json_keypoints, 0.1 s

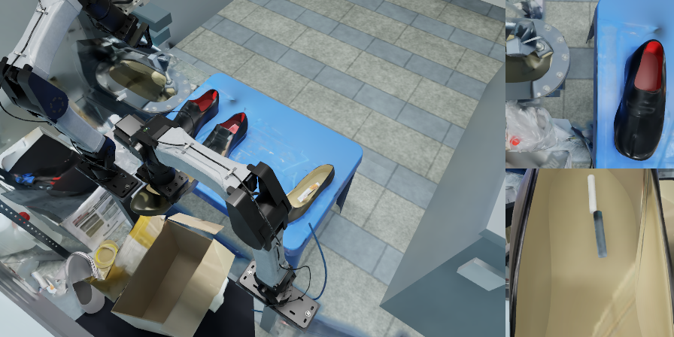R 11 40 176, 0 13 -99, -3 -99 -13, 71. L 275 353 318, 49 -1 -87, 1 -100 2, 92. Camera -226 -368 943, 45 29 -84, 57 -82 2
{"right": {"points": [10.5, 23.7, 294.9, 12.1, 84.5, 182.0, 9.3, -5.5, 170.0]}, "left": {"points": [215.5, 354.4, 422.7, 274.9, 296.8, 319.2, 274.2, 409.0, 317.3]}}

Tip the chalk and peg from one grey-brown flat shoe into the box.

{"right": {"points": [-15.4, 30.6, 305.0, -22.8, 79.7, 192.9, -27.4, 30.3, 183.0]}, "left": {"points": [215.5, 354.4, 422.7, 275.0, 296.9, 319.3, 274.3, 409.0, 317.3]}}
